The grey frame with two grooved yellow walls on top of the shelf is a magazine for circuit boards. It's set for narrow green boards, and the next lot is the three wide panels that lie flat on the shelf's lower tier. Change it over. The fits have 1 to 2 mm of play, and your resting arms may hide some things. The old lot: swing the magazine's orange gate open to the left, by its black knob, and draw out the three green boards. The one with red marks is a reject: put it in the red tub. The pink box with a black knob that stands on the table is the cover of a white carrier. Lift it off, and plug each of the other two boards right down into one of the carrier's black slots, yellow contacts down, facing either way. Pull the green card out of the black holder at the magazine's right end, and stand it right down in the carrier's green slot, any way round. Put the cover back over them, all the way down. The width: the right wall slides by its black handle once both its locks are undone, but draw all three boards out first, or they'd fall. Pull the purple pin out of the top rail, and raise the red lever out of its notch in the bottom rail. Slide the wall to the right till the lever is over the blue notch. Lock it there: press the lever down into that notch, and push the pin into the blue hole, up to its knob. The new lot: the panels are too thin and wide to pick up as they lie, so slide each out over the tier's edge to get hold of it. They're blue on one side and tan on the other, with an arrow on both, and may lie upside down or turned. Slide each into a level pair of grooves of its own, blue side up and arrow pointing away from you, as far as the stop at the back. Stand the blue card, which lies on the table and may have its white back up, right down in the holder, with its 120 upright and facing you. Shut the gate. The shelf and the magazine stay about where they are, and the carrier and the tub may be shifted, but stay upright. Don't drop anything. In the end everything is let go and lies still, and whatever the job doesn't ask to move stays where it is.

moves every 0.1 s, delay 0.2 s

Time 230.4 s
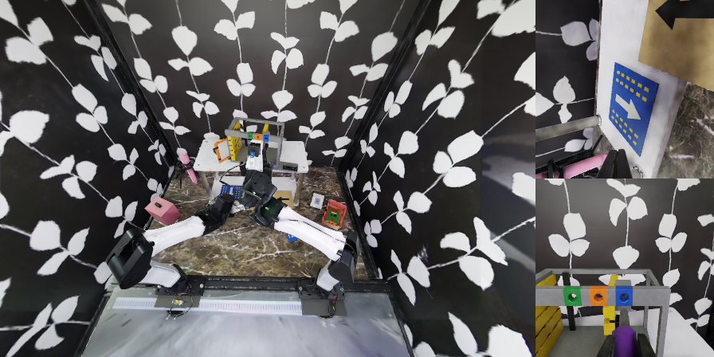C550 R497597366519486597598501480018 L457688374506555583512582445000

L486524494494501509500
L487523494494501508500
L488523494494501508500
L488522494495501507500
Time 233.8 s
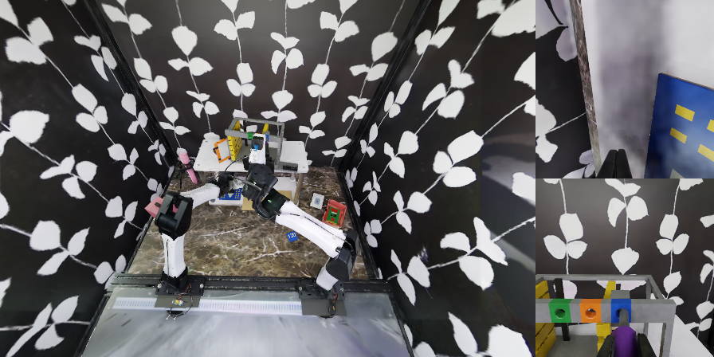C550 R499597372519486597598501481018 L450704415498570572500572430000

R498502502 L506506495
R498502502 L505502489
R498502502 L505502482
R498502502 L503501476
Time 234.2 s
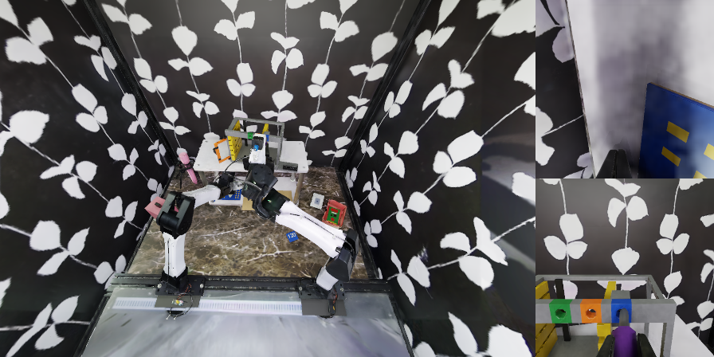C550 R499597373519486597598501481018 L450706416499568574500574432000

R498502502 L503502472497501500500
R499502501 L505501471
R499502501 L505502471
R499502501 L505502472
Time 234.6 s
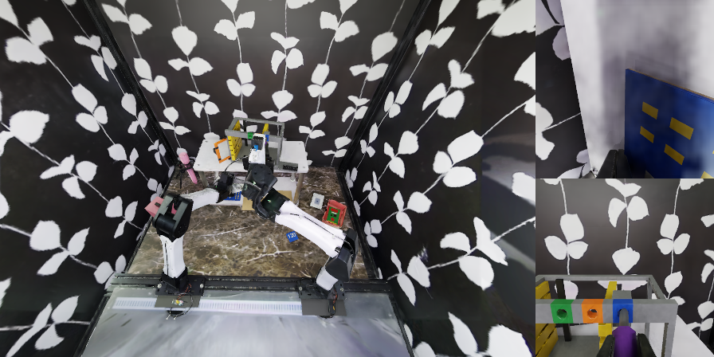C550 R498597373519486597598501481018 L450706411499567574500574433000

R499502501 L505502472
R499502501 L505503471497500499500
R499502501 L505503471497500499500
R499502501 L504504471497500499500
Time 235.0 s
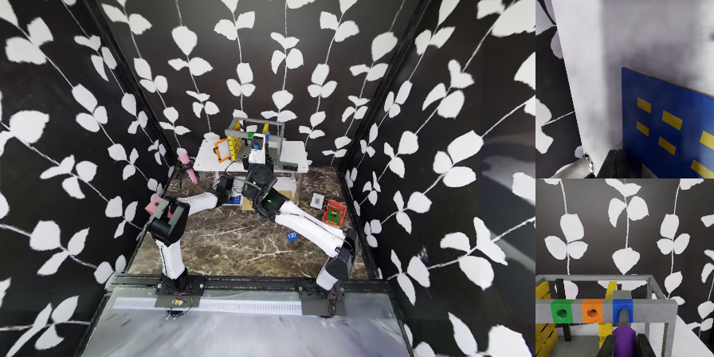C550 R498597373519486597598501481018 L450706404499567575499575433000

L504504471497500499500
L504504471497500500500
L504504477497500500500
L503504484497500500500
